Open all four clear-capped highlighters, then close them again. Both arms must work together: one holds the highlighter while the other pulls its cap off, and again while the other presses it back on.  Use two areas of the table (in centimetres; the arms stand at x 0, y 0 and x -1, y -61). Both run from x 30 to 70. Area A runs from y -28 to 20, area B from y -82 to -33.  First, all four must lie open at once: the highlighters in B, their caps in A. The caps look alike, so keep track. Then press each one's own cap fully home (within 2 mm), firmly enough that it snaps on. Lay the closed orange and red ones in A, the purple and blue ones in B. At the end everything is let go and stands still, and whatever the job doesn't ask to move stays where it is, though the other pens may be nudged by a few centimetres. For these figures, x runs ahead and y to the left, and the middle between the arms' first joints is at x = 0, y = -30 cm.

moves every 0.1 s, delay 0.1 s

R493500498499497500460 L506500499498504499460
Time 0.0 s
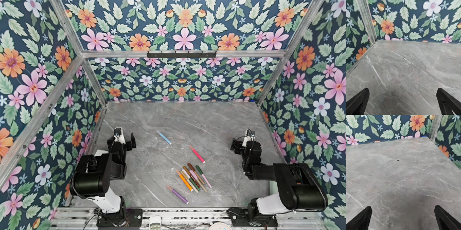C551 R598707370518541589598502480094 L427700377487523596599502513093

R486499496498494501460 L513500499497508499460
R475498492496490501469 L522499498494515498468
R467495490495487501488 L530497498493520498488
R463496488494485501494 L535497499492524498493
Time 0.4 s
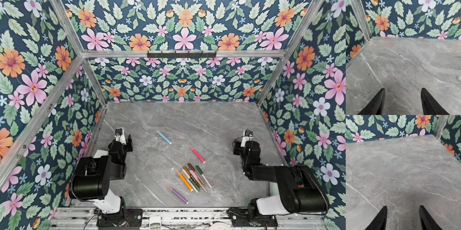C551 R593706369512544589599503486046 L431701376495528596600500505046

R462500487492485501500 L536498500491525499500
R463502487491485500500 L537500499490526500500
R462500487491484500500 L537500497490527500500
R463496490492484499500 L538499496490527501500
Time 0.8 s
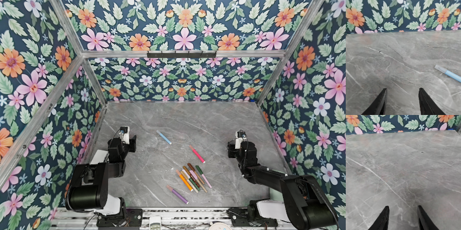C551 R581707365497550587600504501043 L441701376517536592599498483043

R463493491493484499500 L538499495490528501500
R462493490493484499500 L539499494490528502500
R462494489493484499500 L539499493490528502500
R463494489493484498500 L540499491490528503500
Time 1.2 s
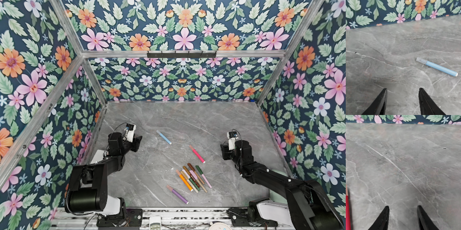C551 R569706362483557581598505517043 L450701376537545581592495461043

R463493489494484498500 L540501490490528503500
R463492489494484498500 L539504489489528504500
R463492489494484498500 L538508488488528504500
R463493489494484497500 L537508487488528505500
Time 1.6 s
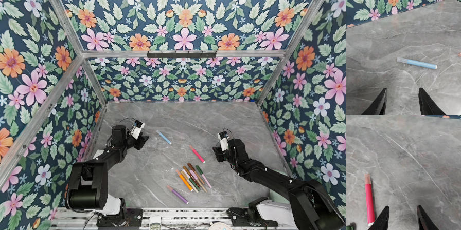C551 R557705358471562573594506532043 L461700375553553566580495440043

R463495488494484497500 L537508486489528505500
R463501487493483496500 L537509485489528506500
R465504487493484495500 L535510484489527506500
R475503491495488496500 L525509485491520504500
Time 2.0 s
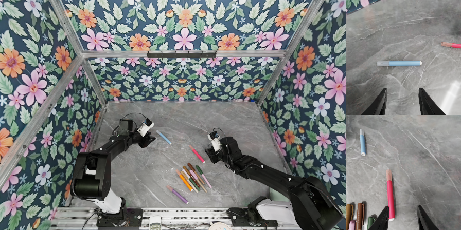C551 R546704355461567563588506547043 L471702374563562546563494422043

R482506494497492496500 L520513485493516503500
R488508496499494497500 L516516485494513503500
R488509497500495497500 L516516489495512503500
R490507499501496498500 L515512492496511502500
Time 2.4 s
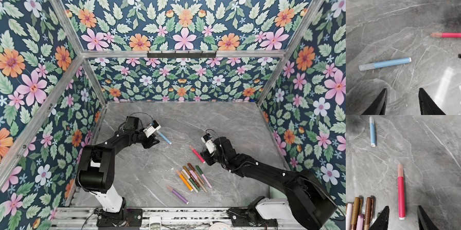C551 R540707352459572556584506554043 L476706371565568533551492415043

R492503501502497499500 L511507495498508501500
R494502503503498499500 L508505496499506501500
R496503503503498499500 L506506496499504501500
R497505502503499498500 L505508497499503501500
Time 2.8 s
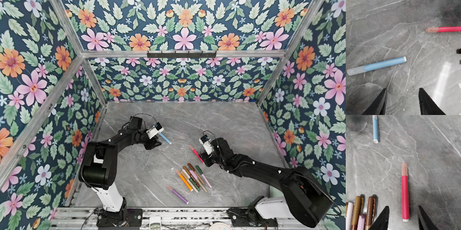C551 R538709351458572555583506556043 L479709370566570528546492412043

R498507501503499498500 L505510497499503501500
R499508500502499498500 L504512498499502501500
R501507500502500498500 L503511497
R501505501 L502509496
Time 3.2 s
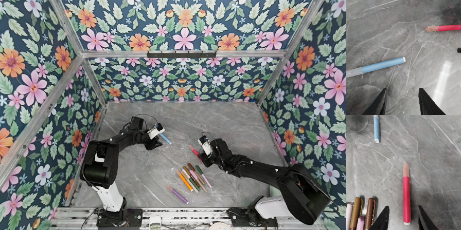C551 R537711352457572555582505557043 L480710371566570527545492411043

R501503501 L502507495
R501503501 L502507495498502501500
R501503500 L502506495498502501500
R501503500 L502506495498502501500
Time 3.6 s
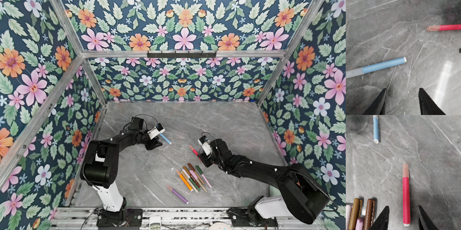C551 R537711352457571556582505557043 L480711371565570528545493411043

R502503500 L502506495497502500500
R502503499 L502506495497502500500
R502503499 L502506495497502500500
R502504499 L502505495498502500500
R502503500 L502505495
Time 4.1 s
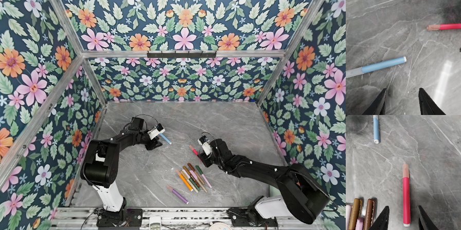C551 R537711352458571556582504557043 L480711371565571527545493411043

R501503500 L502505495
R501503500 L502505495
R501503500 L502505495
R501503500 L502505495
R501503500 L502504495
R502503500 L502504495
R502502500 L502502496
L501502496
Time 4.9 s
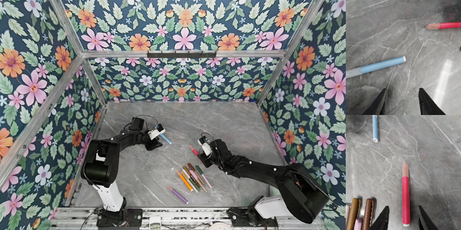C551 R537712352458571556582503557043 L480712371565571527544493411043

L501502496
L501502496
L501502496
L501502496
L501502496
L501502496
L501501497
hold
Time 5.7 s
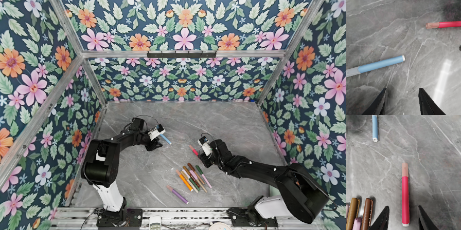C551 R537712352458571556582503557043 L480713370565571526544492410043

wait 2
R500508502500499500493
R500516505500499499493
R499523505
R498522505
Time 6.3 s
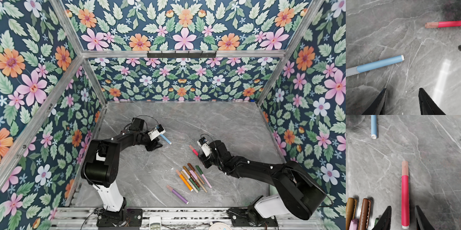C551 R537716352459573555582502558037 L480713370565571525544492410043

R498515506
R497509508503499502500
R497506508503499502500
R497505506503499502500
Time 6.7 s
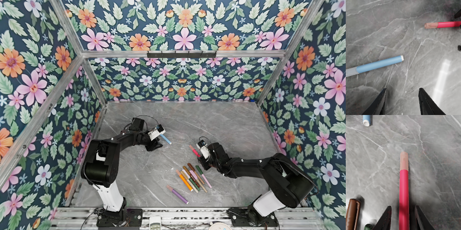C551 R538723353460573555581501558037 L480713369566571525544491410043

R497505504
R498506502
R498506502
R498506502
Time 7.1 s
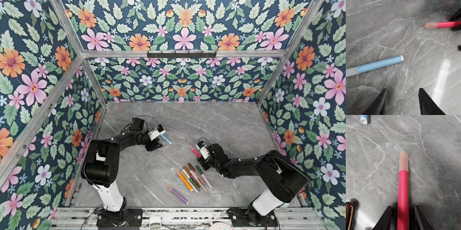C551 R537725353459572556581501558037 L480712369566571525543491410043

R498503502
R499503500
R500503499
R501503498
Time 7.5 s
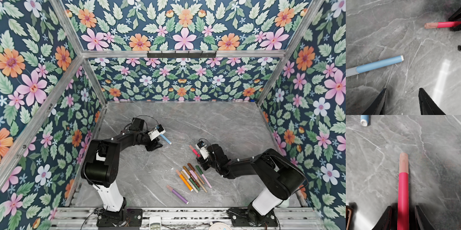C551 R537726354458571557581501558037 L480713369566571525543491410043

R501503498
R501503498
R501503498
R501503498
R501503498
R501503499
R501503499
R501503499
R501503498
R501503498
R501503498
R501503498
R501503498
R501503498
R501503498
R501503498
R501503498
R501503498
R501502498
R501502498499500499464 L500500500500500500514
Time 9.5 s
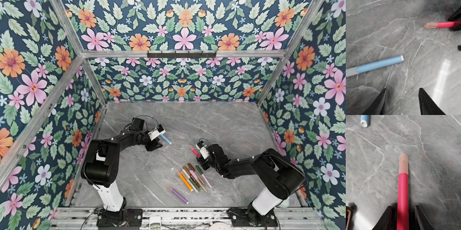C551 R537726354458570557581501558037 L480713369566571525543491410043

R501502498499500499464 L500500500500500500514
R502503498499500499486 L500500500500500500508
R502502498499500499487
R502502498499500499487
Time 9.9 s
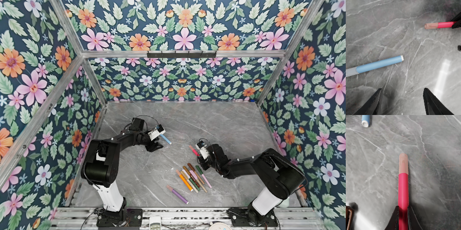C551 R536726354458570557581501559014 L480713369566571525543491410055

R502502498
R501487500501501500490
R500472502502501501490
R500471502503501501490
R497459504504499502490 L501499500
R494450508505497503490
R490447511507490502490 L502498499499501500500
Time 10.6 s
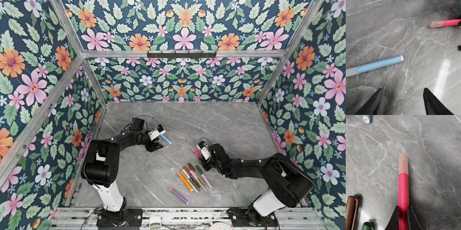C551 R538722351460574554581501559014 L480713369566571525543491410055

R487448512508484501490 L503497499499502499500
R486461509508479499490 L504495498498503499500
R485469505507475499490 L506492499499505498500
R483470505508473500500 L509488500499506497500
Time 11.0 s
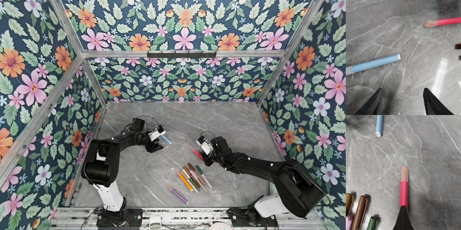C551 R537713354455573551573498568000 L481713368566572522542489410055

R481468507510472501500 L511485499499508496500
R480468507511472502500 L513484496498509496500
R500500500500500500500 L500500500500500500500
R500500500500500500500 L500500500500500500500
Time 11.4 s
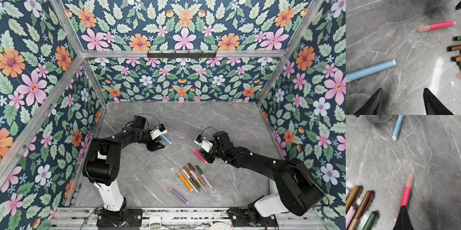C551 R535709355446573542556494583000 L484710368569570517536487408055

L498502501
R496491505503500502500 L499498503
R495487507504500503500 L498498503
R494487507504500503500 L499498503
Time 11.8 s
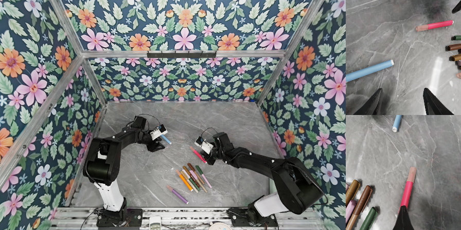C551 R537712353448576540557496582000 L484711367569570516536486408055

R494487507504500503500 L498498503
R495490507504504504538 L498498503
R497492507504508506538 L498498503
R499498508504514508524 L498498503
R499501508504518510500 L498498503
R497501512506518511500 L499498503
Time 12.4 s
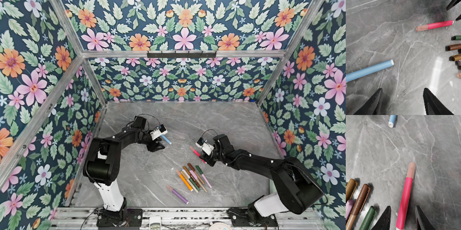C551 R539716352451576542563498578038 L484711367569570516536486408055

R495499515507516510500 L499498503
R494496517508513510500 L499498503
R492492518509510509500 L499498503
R491488517509508508500 L500498503
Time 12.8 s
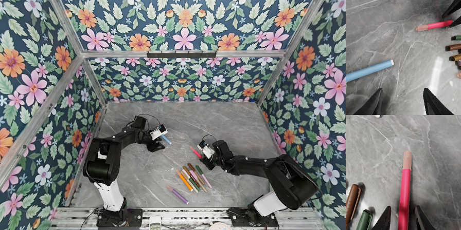C551 R540722351454575547573501569038 L484711367569570516536486408055

R491487516509506507500 L500498502
R491488514508504507500 L499498502
R491491512507503506500 L499498503
R491493511507502505500 L499498503
